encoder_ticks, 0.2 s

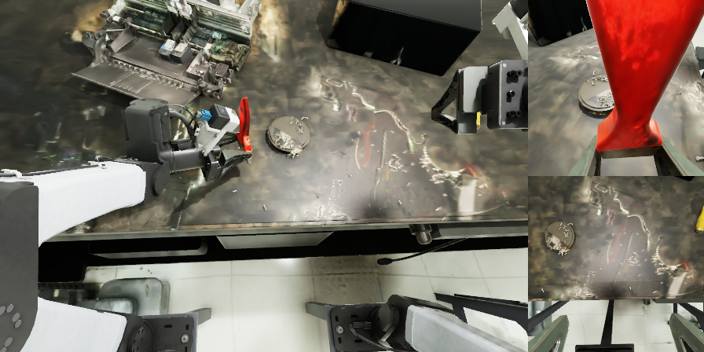R joints -13 77 99 -85 -5 -12, 271 -280 299, 45 -1 -89, -1 -100 1, 92. L joints -9 99 40 22 55 30, 348 32 96, 32 -88 -34, -94 -35 2, 47. Camera 69 11 568, 41 -4 -91, -4 -100 3
1896,2929,3170,1080,1988,1913,92,1941,3169,2504,2301,2672,2386,47

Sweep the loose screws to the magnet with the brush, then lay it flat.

1896,2929,3170,1080,1988,1913,92,1992,2979,2262,2376,2600,2334,1
